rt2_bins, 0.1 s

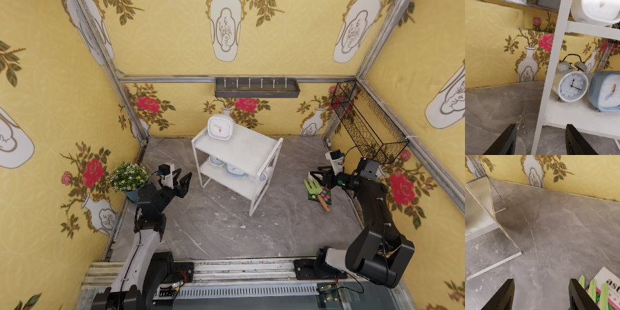R 336 -322 212, 69 56 -46, 54 -82 -18, 51. L 315 240 242, 89 -45 -7, -44 -89 14, 50. Camera -130 61 894, 64 -2 -77, -2 -100 1

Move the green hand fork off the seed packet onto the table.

0 125 125 122 126 129 126 116 128 128 128 128 128 128 116
